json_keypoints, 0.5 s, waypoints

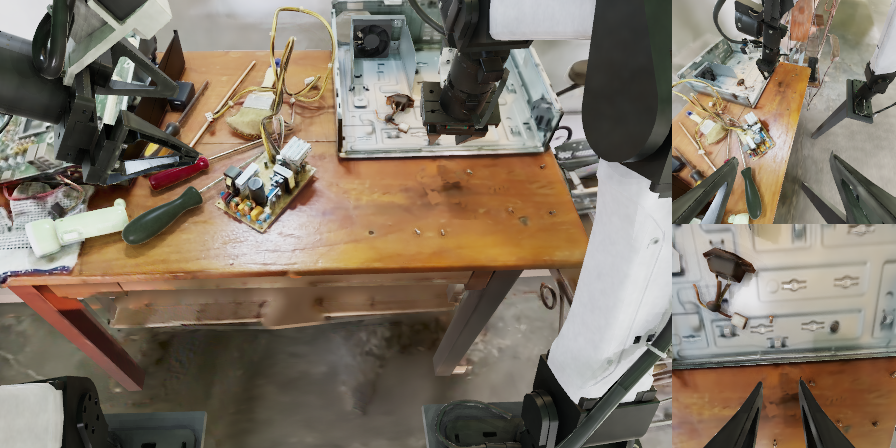R 428 -192 51, 26 -2 -97, -4 -100 1, 35. L 249 130 251, 24 -78 -58, -95 -31 2, 91. Camera -82 0 548, 58 -4 -81, -4 -100 2
{"right": {"points": [397.5, -189.9, 166.6, 429.3, -165.0, 50.4, 427.2, -219.6, 50.9]}, "left": {"points": [219.5, 223.1, 320.5, 195.9, 112.5, 252.1, 301.4, 146.6, 250.4]}}

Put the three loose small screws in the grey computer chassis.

{"right": {"points": [291.0, -171.8, 165.5, 296.5, -144.9, 45.4, 288.6, -200.3, 45.6]}, "left": {"points": [219.3, 222.9, 320.6, 195.2, 112.1, 252.3, 301.5, 146.4, 250.6]}}
